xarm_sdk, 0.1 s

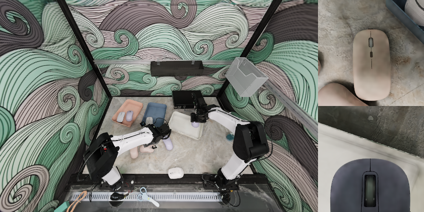R 387 -225 99, 32 -3 -95, -9 -100 0, 58. L 245 135 94, 40 29 -87, 57 -82 -1, 72. Camera -60 56 796, 65 0 -76, 0 -100 0
right.set_servo_cartesian([386.5, -225.1, 99.1, -179.8, -18.8, -5.1])
right.set_gripper_position(501)
left.set_servo_cartesian([244.6, 134.6, 93.7, -179.0, -29.6, 34.4])
left.set_gripper_position(625)

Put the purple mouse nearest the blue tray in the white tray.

right.set_servo_cartesian([385.5, -227.4, 92.5, -179.7, -19.0, -5.2])
right.set_gripper_position(451)
left.set_servo_cartesian([253.6, 138.0, 88.9, -179.4, -29.5, 34.6])
left.set_gripper_position(633)
